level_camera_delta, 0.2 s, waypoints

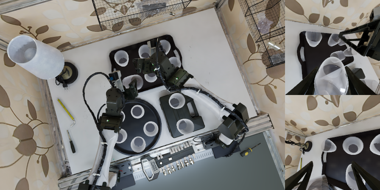R 1 787 263, -56 62 54, 82 49 30, 94. L -66 786 152, 30 56 78, 89 -46 -1, 65. Camera 974, 0 99 11, 100 0 0

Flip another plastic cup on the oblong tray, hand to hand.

R518549570517505447501 L492531512494502551459
